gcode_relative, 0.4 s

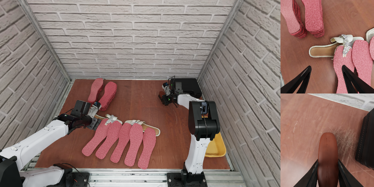R 511 -252 50, 57 23 -79, 37 -93 0, 43. L 303 224 105, 50 -6 -86, -43 -88 -18, 74. Camera -52 -57 802, 63 -1 -78, 0 -100 1

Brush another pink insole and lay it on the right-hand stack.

T1 G91 G1 X0.0 Y0.0 Z0.0 A0.0 B0.0 C0.0 S28.3
T2 G91 G1 X-55.3 Y4.8 Z-6.5 A1.6 B0.1 C-3.0 S75.0
